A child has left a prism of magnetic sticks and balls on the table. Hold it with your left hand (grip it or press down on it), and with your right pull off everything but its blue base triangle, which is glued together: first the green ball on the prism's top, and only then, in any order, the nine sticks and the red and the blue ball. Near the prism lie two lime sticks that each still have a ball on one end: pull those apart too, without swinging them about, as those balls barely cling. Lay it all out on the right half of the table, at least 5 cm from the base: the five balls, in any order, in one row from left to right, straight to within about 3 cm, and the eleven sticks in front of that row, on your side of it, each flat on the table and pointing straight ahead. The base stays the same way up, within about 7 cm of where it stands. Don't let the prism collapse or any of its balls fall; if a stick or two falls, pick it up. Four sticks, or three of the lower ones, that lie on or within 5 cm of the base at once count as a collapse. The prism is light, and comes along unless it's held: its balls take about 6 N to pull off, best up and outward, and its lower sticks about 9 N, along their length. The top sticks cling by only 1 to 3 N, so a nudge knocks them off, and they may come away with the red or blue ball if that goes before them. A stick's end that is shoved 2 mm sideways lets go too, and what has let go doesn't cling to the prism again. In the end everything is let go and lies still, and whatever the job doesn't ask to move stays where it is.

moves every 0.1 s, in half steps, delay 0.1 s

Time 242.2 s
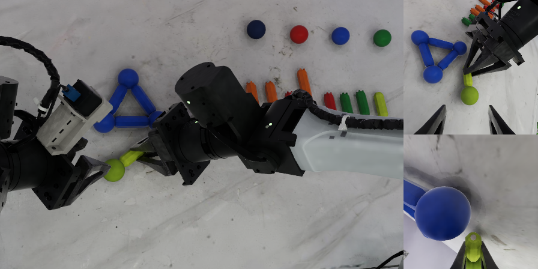C563 R526679315441580507557548433016 L511666307571561535562469428050

R489452531516506522490 L508510517506498501500
R487452527514504520490 L504504515508498501500
R485450525514504520490 L503502512508498501500
R486452521512502517490 L501502510508500501500
R488452521512502517490 L501502510506500501500
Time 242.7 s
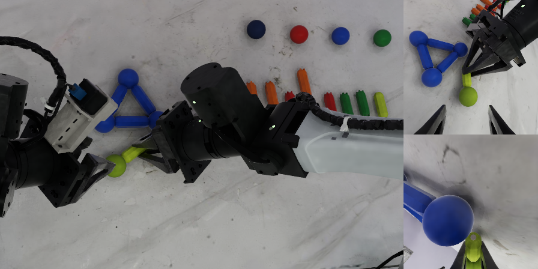C563 R526679317439579510554551433016 L512667308571561535562469428050

R488454519512502517490 L501500508506500501500
R488458517510502515490 L501502508
R491474511509502511490 L502500504
R495490506504500504490
hold
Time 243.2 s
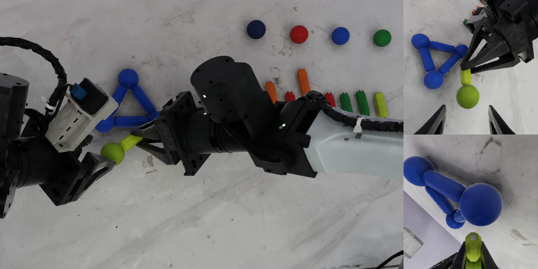C563 R524673319433573514549558435016 L512667309571560537562471427050

hold
hold
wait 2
L506508503
L511514505
L515520508
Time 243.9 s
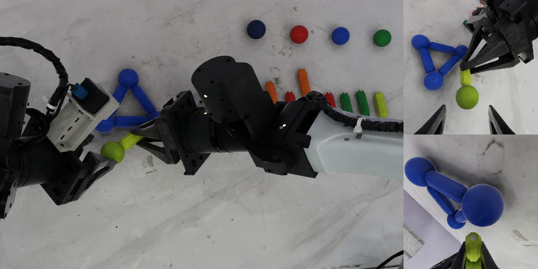C563 R524673319433573515549558435016 L513668309571560537562471427050

L513516511
L509508513
L508504515
L511504513
L509504511
